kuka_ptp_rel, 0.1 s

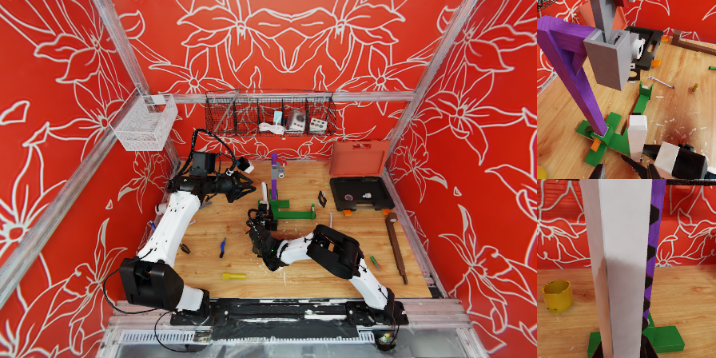R joints 65 130 72 53 71 4, 356 75 128, 99 -12 -2, -12 -99 3, 21. L joints -8 82 80 -44 47 41, 338 127 291, 35 -80 -48, -92 -38 -5, 30. Camera -138 59 881, 65 1 -76, 0 -100 -1

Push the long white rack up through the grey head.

R: GRIP(0.0)
L: PTP_REL {A1 0.10, A2 -0.01, A3 -0.15, A4 0.26, A5 0.22, A6 0.27}
L: GRIP(29.9)
